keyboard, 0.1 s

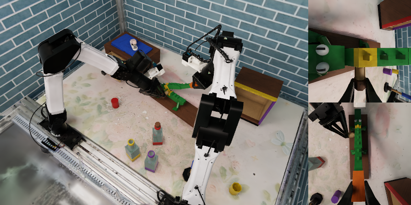R 162 612 571, -30 91 29, 69 0 73, 18. L 32 738 627, 76 64 -12, 52 -70 -49, 19. Camera 817, 0 78 62, 100 0 0

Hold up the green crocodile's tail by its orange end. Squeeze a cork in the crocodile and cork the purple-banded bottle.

R> x4 L> x13
